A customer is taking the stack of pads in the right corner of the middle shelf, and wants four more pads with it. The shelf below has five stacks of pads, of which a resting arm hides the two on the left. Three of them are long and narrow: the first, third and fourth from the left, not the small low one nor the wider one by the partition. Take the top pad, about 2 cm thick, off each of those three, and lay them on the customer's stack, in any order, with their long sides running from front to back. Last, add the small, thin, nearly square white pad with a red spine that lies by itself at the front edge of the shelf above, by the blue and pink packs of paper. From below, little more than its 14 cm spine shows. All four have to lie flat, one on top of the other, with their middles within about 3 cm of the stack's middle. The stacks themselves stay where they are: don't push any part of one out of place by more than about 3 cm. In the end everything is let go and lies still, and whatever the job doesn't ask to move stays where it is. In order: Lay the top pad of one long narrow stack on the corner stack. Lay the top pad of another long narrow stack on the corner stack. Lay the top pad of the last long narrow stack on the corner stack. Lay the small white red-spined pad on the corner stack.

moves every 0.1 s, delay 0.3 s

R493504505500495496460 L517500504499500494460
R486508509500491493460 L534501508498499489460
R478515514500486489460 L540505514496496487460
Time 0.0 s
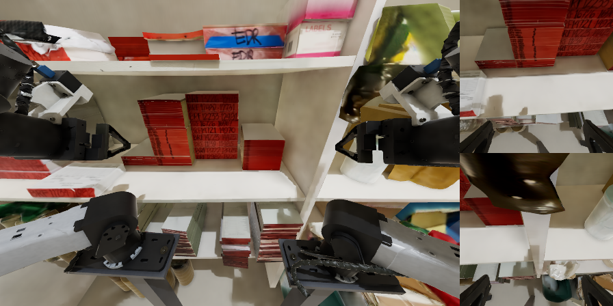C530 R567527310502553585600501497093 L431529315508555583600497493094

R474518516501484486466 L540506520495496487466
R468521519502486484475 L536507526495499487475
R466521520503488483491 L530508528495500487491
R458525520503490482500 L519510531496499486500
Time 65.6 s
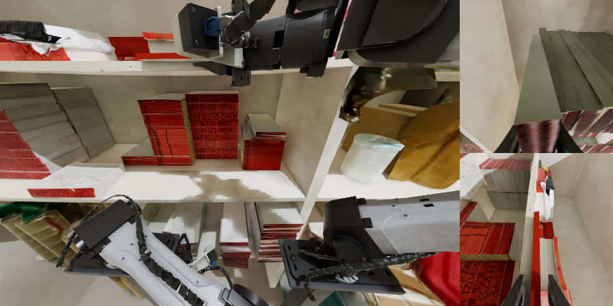C530 R482486322410501543499400500025 L457626317480502598500600498036

R496499506500493501500 L499471501508500515480
R493498497500495501500 L502461500510499518480
R497495498 L505452499511498520490
R499495499501499501475 L509446497512496519490
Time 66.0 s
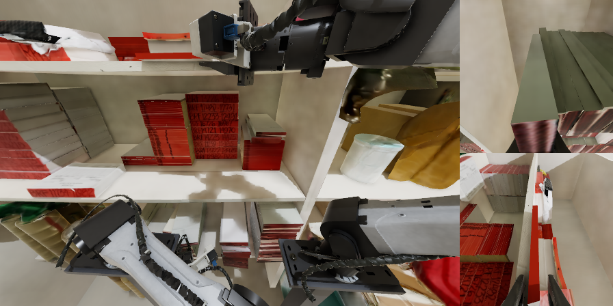C530 R484486325407501537499400500025 L457626317480501598499600498021

R500495500501500501475 L513442496512496519490
R500497500500500500490 L519440495511496518490
R500500501499500499492 L523439494510496518490
R500498500498500498492 L529442491507497515490
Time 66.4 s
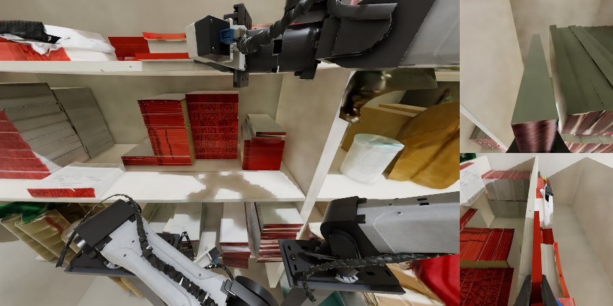C530 R482486325406500534500400500010 L458619317477495597492600503021

R500495499498500497492 L534445488504498512490
R501489500497501497492 L538448483499502509490
R502484502497502497492 L539451478494505508490
R508480502497507496492 L537453473491510508490
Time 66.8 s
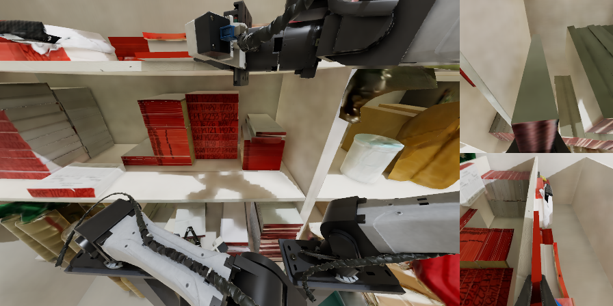C530 R482486325406501534499400500009 L466608314473491596487599506021

R515477503498512496492 L534455468488513508490
R524473501499517496492 L527458466488515508490
R531470501499521496492 L521460466487515508490
R539463498501523497492 L515462467487516508490
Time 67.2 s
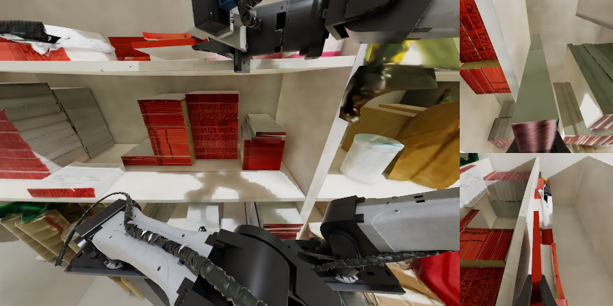C530 R482481325406504534496400503009 L477598308477500597493600498021

R544457498502525498492 L513463468487517508490
R547456499502525499492 L510460470487518508490
R547457501501525499492 L508457471488519509490
R547462504501524500492 L505452474489520509490
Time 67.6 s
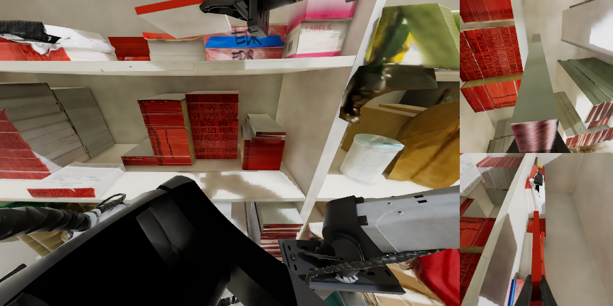C530 R489468320412506547495400503009 L486587294496521598493598479021

R545465506501523500492 L503449477490521509490
R538475511499521499492 L500445482491521510490
R533480512499519498492 L498442486492521510490
R523492513499516497492 L498439491493522510490
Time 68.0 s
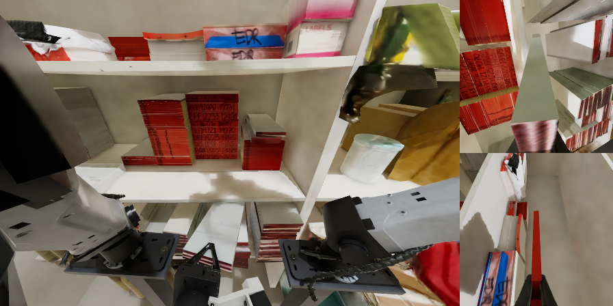C530 R502448314420498560501400499009 L489576284513541590488591461021

R514501511499512497492 L499437494494524509490
R507506510499509496492 L504434501496525506490
R503505508499506497492 L509430506497525502490
R501502506500504499492 L515428517502524497490
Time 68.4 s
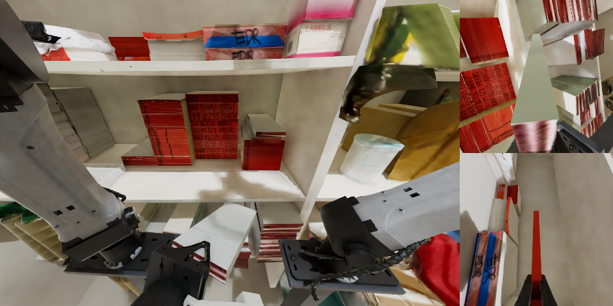C530 R511440315428497569503400498009 L488561278526558577476582447021

R501501505500503500492 L521426525507522492490
R501500503 L528424534514517485490
R501500503 L533421537519514479490
R500500502 L535418537523510474490
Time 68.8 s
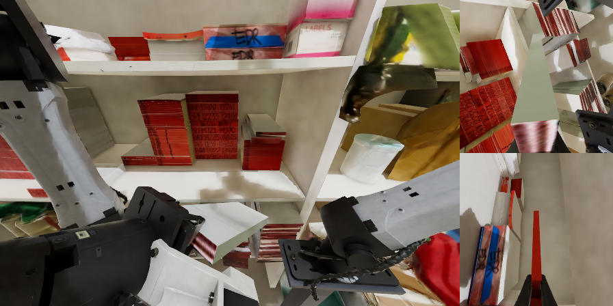C530 R512442316430500572500400499009 L487546278537568564464574443021

L536414535524506470490
L533411532523501467490
R500498500 L530407531522497465490
R500498500 L523409530519494464490
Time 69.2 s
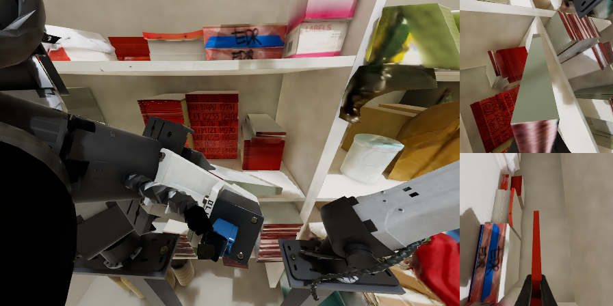C530 R512442317432500573499400499009 L491528291550559563464581453021

R500498500 L517411530517491464490
L511421529515487467490
L508431529514485470490
L508445528512483474490
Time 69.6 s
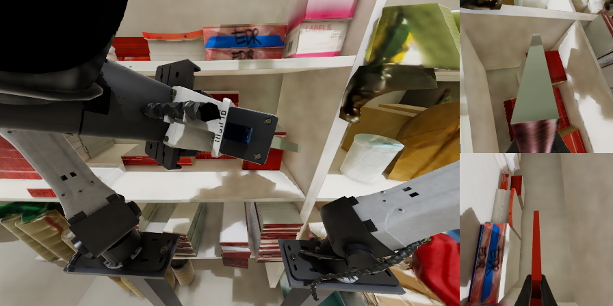C530 R512442317432500573500400499009 L497512300561539569478592467021

L507453528510483474490
L506460527509482475490
L505464526509482475490
L503469525508483478490
